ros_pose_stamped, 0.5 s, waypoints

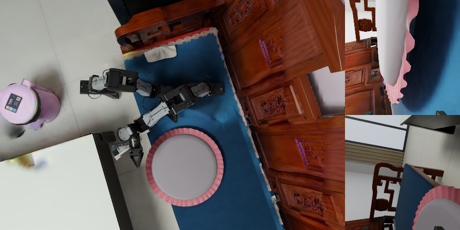R -405 47 179, -98 -13 -12, 9 23 -97, 54. L -182 -136 44, -87 -44 -24, 18 17 -97, 53. Camera -205 -127 1319, 4 0 -100, 2 -100 0
right_pose: {position: {x: -0.4053, y: 0.0466, z: 0.1791}, orientation: {x: -0.429, y: -0.613, z: 0.450, w: 0.487}}
right_gripper: {position: 0.0536}
left_pose: {position: {x: -0.1817, y: -0.1360, z: 0.0439}, orientation: {x: -0.388, y: -0.685, z: 0.514, w: 0.342}}
left_gripper: {position: 0.0532}

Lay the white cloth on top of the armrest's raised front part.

right_pose: {position: {x: -0.3991, y: 0.0462, z: 0.2142}, orientation: {x: -0.420, y: -0.608, z: 0.436, w: 0.514}}
right_gripper: {position: 0.0543}
left_pose: {position: {x: -0.1831, y: -0.1417, z: 0.0580}, orientation: {x: -0.395, y: -0.672, z: 0.532, w: 0.330}}
left_gripper: {position: 0.0539}
